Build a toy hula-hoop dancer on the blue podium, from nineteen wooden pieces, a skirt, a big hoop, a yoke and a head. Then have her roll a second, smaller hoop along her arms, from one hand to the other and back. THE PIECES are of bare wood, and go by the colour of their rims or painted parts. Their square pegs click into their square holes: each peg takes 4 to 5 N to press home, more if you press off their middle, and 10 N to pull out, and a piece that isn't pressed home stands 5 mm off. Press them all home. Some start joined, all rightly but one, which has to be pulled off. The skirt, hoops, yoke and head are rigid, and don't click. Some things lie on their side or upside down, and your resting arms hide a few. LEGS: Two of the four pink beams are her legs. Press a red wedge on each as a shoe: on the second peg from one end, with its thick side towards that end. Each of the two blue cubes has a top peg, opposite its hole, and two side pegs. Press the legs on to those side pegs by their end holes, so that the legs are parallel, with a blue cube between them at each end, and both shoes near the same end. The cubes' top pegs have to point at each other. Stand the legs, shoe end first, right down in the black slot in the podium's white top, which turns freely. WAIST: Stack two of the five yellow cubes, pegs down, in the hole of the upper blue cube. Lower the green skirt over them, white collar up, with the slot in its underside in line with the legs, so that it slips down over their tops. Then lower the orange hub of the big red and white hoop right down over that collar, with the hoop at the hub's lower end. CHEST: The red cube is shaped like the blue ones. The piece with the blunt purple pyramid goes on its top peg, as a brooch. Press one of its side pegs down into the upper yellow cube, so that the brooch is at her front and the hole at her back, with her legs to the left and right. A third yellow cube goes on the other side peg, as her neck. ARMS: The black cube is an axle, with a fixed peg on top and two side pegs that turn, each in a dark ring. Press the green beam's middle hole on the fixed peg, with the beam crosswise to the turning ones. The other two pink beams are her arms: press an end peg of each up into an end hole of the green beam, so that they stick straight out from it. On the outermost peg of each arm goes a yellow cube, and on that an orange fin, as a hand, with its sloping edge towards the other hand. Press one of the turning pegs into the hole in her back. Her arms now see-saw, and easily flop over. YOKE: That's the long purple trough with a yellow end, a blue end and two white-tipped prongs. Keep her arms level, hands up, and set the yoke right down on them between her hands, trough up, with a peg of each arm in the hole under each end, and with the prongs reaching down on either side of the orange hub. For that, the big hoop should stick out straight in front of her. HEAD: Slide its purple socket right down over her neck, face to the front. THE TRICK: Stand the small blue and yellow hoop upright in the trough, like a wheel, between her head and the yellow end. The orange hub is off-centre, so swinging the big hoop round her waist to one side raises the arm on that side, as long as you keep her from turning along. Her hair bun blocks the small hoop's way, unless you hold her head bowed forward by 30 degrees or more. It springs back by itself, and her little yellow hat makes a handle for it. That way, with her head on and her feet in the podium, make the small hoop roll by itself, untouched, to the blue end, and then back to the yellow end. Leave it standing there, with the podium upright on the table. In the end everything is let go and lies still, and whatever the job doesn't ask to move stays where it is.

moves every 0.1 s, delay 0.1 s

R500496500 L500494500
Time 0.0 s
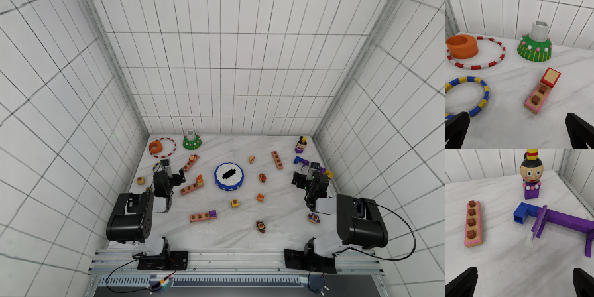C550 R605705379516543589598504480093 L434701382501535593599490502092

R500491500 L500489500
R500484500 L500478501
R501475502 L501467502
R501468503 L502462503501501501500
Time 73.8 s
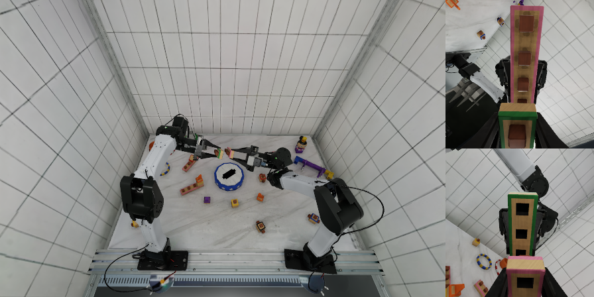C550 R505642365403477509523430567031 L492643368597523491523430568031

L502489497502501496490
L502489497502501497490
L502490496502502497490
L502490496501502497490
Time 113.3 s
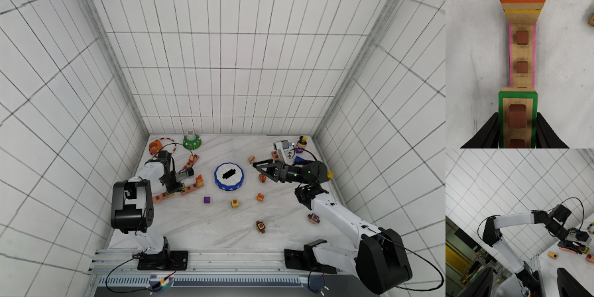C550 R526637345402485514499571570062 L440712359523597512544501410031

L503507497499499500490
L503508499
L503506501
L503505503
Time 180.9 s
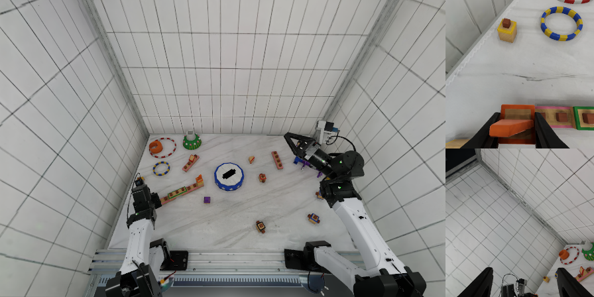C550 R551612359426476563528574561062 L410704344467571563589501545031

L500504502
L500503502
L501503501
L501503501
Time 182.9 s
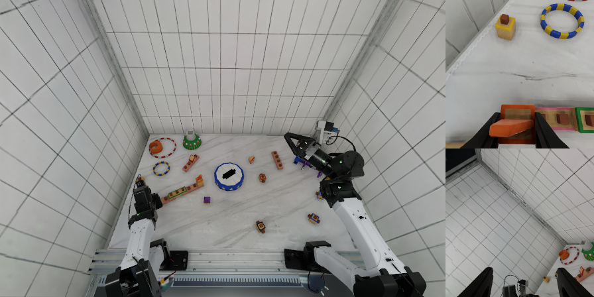C550 R551612359426476563528574561062 L410707344468571563589500545031

L499502500
L499501500
L498502500
L498503499
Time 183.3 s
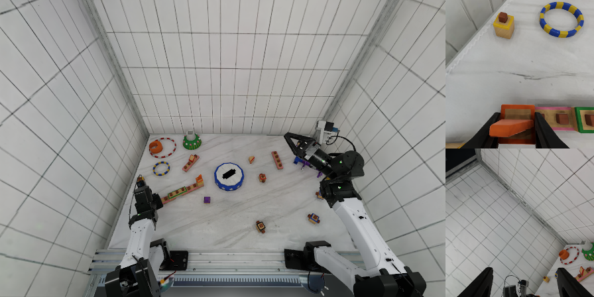C550 R551612359426476563528574561062 L411707345468571563589500545031

L498505498
L498506497
L500515492496499499490
L502525487493500498490
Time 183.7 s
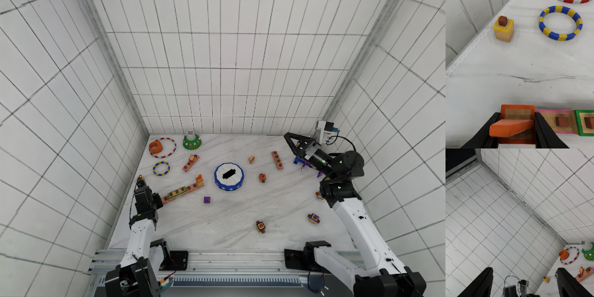C550 R551612359426476563528574561062 L410707345468569565589500545031

L505530482490500497490
L508535476486500495490
L509534475484500495490
L508535474484500494490
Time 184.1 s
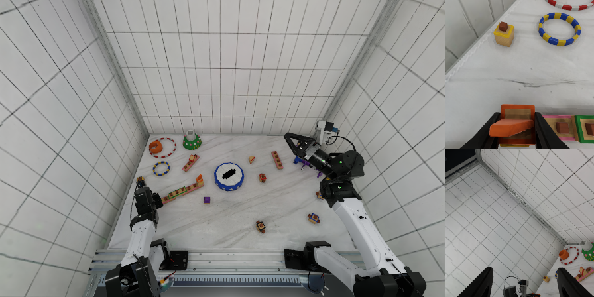C550 R551612359426476563528574561062 L410707346466566567589499545031

L508534474484500494490
L508534474484500494490
L509534474484500494490
L509534474484500495490
L505516483489500497490
L500499492495499499490
L500500492495500499490
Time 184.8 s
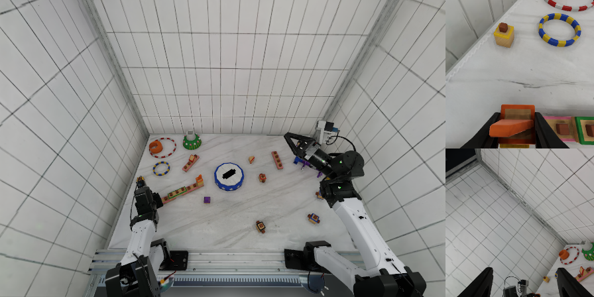C550 R551612359426476563528574561062 L410707347466566567589499545031

L501503491494500498490
L501506493495500499490
L502509494495500499490
L501511494495500499490
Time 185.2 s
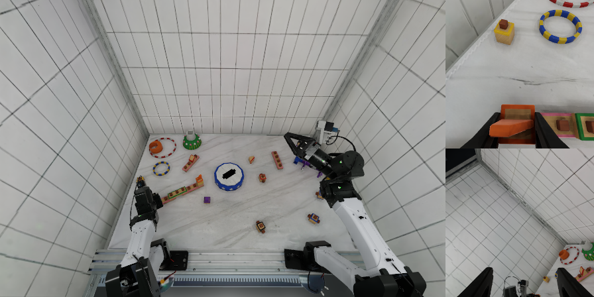C550 R551612359426476563528574561062 L410707346467567566589500546031

L500511494495500499490
L500510494496500499490
L501510494496500499490
L501510493496500499490
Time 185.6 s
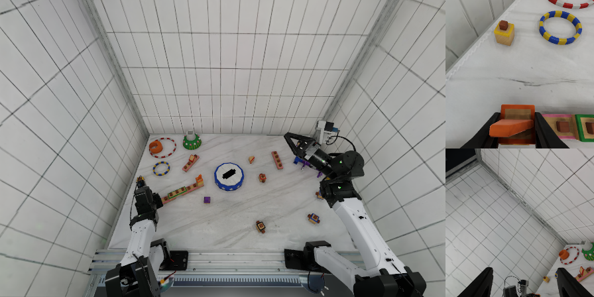C550 R551612359426476563528574561062 L410707346466567566589499546031

L502511493495500499490
L502511492495500498490
L502511492494500498490
L501511492495500498490
L502511492495500498490
L502510492495500499490
L502511492495500499490
L502512492494500498490
L501512491494500498490
L501511491494500498490
L502510492495500499490
L502511492494500499490
L502506494494500498490
L500501496495499498490
L499495498495499498490
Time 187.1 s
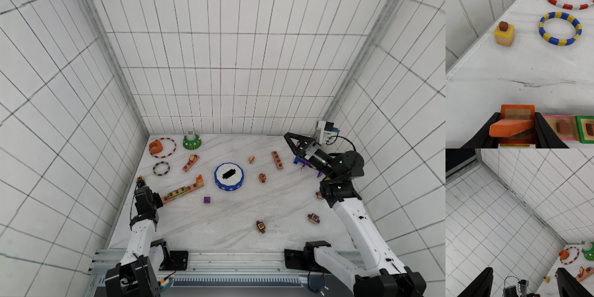C550 R551612359426476563528574561062 L410707346466567567589499546031

L497490500495498497490
L498490497497499498490
L499490496
L501493493
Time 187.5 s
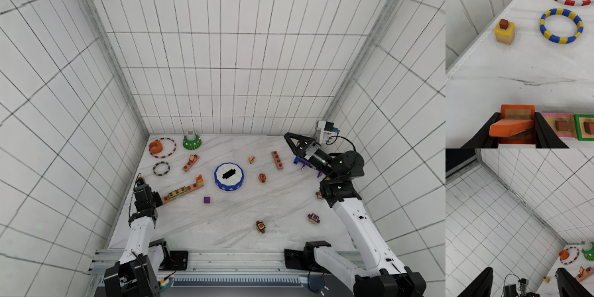C550 R551612359426476563528574561062 L410706346467570564589500546031

L500493492
L499495494
L499497496
L499499497
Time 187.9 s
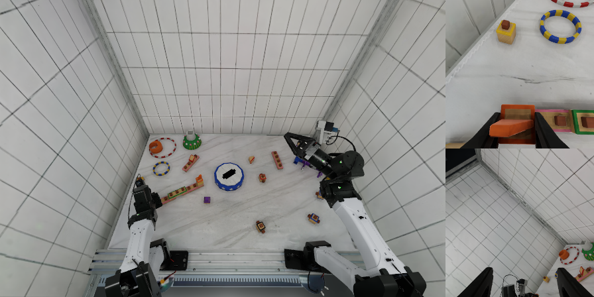C550 R551612359426476563528574561062 L410705345467569564589499546031

L499498498
L499497498
L499497498
L499497499
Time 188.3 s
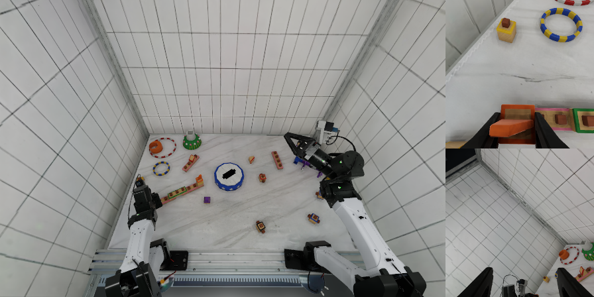C550 R551612359426476563528574561062 L410705344467570564589499546031

L499497499
L498496499
L498496499
L499497499
L499497499
L499496499
L500499500
L501501500500501502490
L501502500
L500502500
L499501500
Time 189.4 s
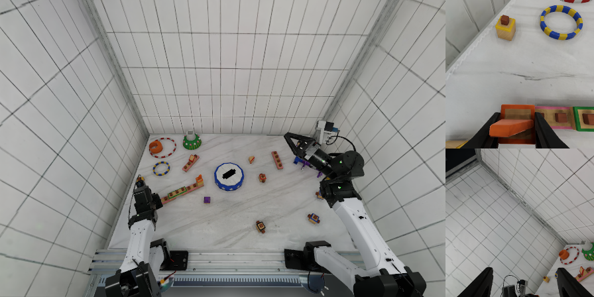C550 R551612359426476563528574561062 L411706344468570563589499546031

L498500501
L498501500
L498501500
L498500500
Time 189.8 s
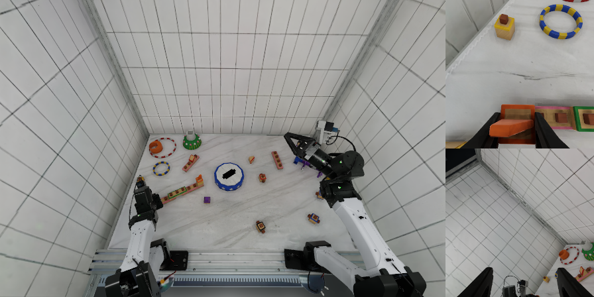C550 R551612359426476563528574561062 L411707344468570564589499546031

L498500500
L498500500
L498500500
L498500499
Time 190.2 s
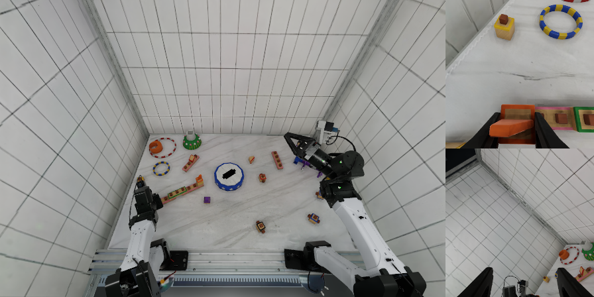C550 R551612359426476563528574561062 L411707344468570564589499546031

L498499499
L498499499
L498499499
L498499499
L498499499
L498499499
L498499499
L498499500
hold
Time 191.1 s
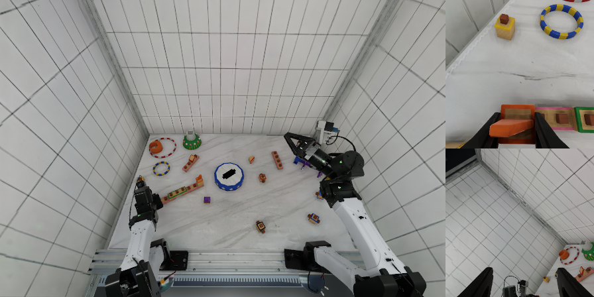C550 R551612359426476563528574561062 L411707344467570564589500546031

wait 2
L499500500
L498501500
L498502500
L499502500
L500503499
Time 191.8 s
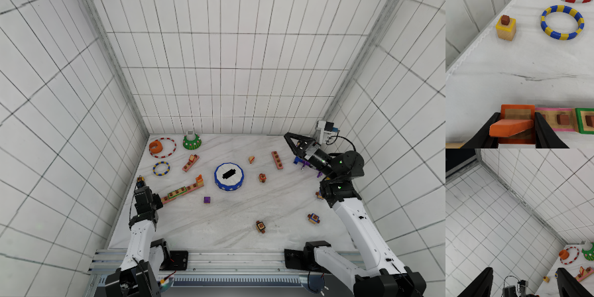C550 R551612359426476563528574561062 L410707344467569564589500546031

L500503500
L500504500
L500505500
L501505500
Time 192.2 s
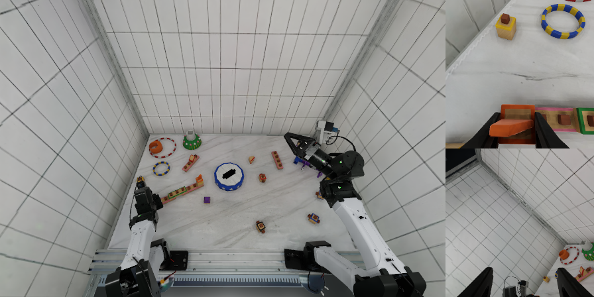C550 R551612359426476563528574561062 L410708344467569564589500546031

L501505500
L501503500
L500502500
hold
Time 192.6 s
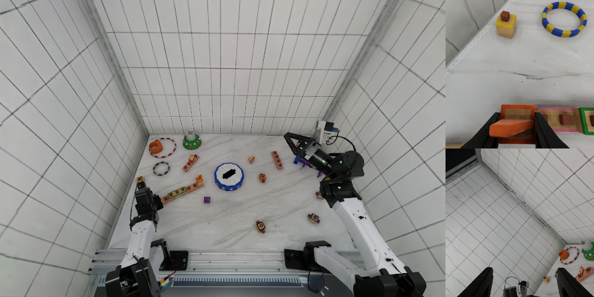C550 R551612359426476563528574561062 L410709344466569564589500546031

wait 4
L502513494496500498490
L504524487493500496490
L508531481489500495490
L511536475485501494490
